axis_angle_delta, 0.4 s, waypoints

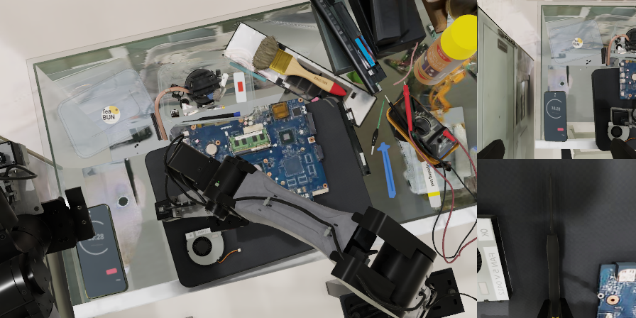R 248 42 45, -1 10 -99, 100 -3 -1, 7. L 275 274 314, 46 0 -89, 1 -100 1, 92. Camera 139 36 1139, 16 -4 -99, -24 -97 0

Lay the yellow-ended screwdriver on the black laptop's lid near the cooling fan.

right position: -0.1 -0.2 -0.2; rotation: -0.78 0.63 0.02 0.9; gripper: 2.7
left position: 0.0 0.0 0.0
